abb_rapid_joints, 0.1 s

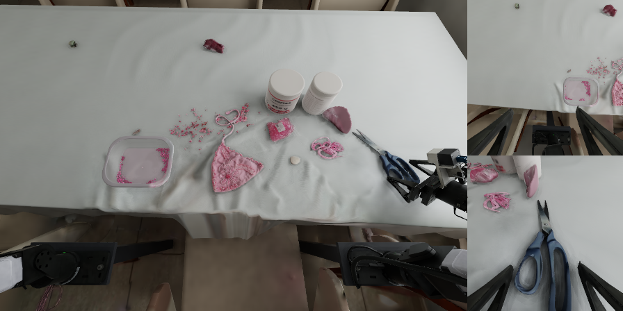R joints -55 96 31 -19 -54 -82, 242 -507 18, 70 41 -58, 51 -86 0, 92. L joints 12 77 99 -84 5 10, 274 447 316, 48 2 -88, 2 -100 -1, 92. Camera 80 -21 554, 37 1 -93, 0 -100 -1
T_ROB_R: MoveAbsJ [-54.7,96.2,31.3,-18.7,-54.0,-81.5], vmax, fine, tool0;
T_ROB_R: g_MoveTo 91.8;
T_ROB_L: MoveAbsJ [12.3,76.8,98.6,-83.9,5.3,10.3], vmax, fine, tool0;
T_ROB_L: g_MoveTo 91.8;

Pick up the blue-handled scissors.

T_ROB_R: MoveAbsJ [-54.5,98.5,30.7,-16.8,-53.8,-81.4], vmax, fine, tool0;
